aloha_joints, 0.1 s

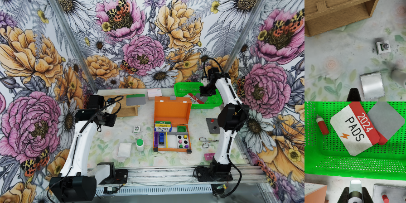R joints -4 123 124 -74 -4 -4, 483 -320 189, 32 6 -95, 2 -100 -6, 17. L joints 1 64 69 -68 7 15, 253 291 235, 46 -12 -88, -25 -97 0, 0. Camera -155 65 881, 65 -2 -76, -2 -100 0
[0.025, 1.110, 1.206, -1.193, 0.130, 0.258, 0.00, -0.075, 2.145, 2.171, -1.283, -0.074, -0.078, 0.18]

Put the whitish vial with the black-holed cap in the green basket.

[0.025, 1.110, 1.206, -1.193, 0.130, 0.258, 0.00, -0.096, 2.221, 2.211, -1.228, -0.101, -0.128, 0.00]
